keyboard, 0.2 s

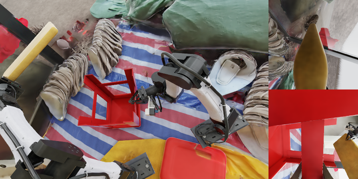R -182 695 247, -93 9 -35, -9 -100 -1, 24. L -638 401 280, -58 36 73, -35 -92 17, 17. Camera 883, -22 89 40, 97 24 0

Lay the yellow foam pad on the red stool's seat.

R> x24 L> f1 w1 x17
